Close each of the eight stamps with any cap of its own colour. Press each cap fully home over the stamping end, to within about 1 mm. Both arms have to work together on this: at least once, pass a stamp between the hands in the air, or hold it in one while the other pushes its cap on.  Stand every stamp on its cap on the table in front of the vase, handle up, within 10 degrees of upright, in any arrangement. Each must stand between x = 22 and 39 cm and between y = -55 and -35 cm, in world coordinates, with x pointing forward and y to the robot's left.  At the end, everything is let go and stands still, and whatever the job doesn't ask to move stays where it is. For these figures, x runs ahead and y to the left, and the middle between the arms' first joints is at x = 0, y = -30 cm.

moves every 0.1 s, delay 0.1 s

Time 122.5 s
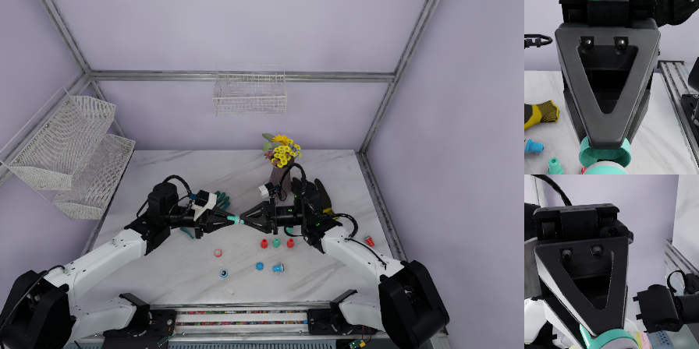C551 R486653337401513499513599500024 L480654336599514502501501400017

L500498500
L500498500
L500498500
L500498500
L501497500
R498501500 L502496500
R497501500 L502495500
R497502500 L502495501
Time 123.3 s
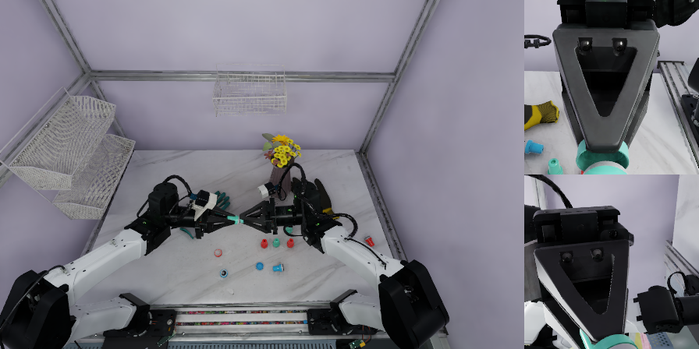C551 R485654337401514499514599500024 L481653336599513501501501400017

R498502500 L501495501
R498502500 L501496500
R498502500 L501497500
R498504500 L501497499
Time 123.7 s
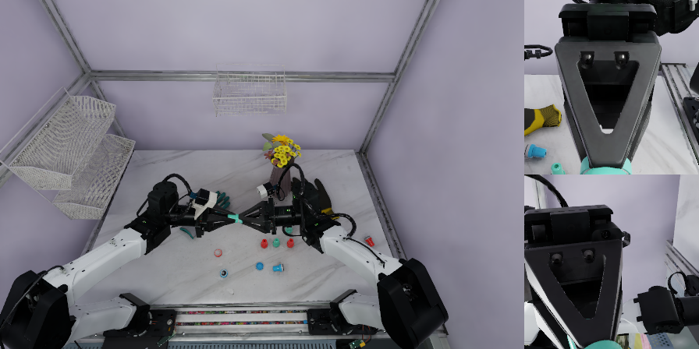C551 R485653337401513499513599501024 L481652336599513502502502400017

R498504499 L502497499
R498504499 L502497499
R497503499500500501490 L502497498500500499490
R497503498 L503497498500500497490
